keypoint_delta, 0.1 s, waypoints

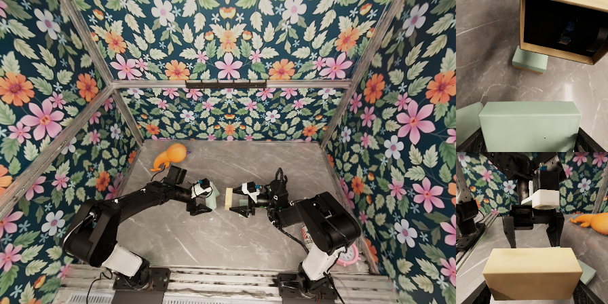R 1 698 364, -100 5 7, 8 2 100, 75. L -105 743 380, 80 60 4, 13 -11 -98, 81. Camera 853, -2 74 67, 100 3 0

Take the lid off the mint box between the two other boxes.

R500501501501500504500500495 L501492493452555508435551496
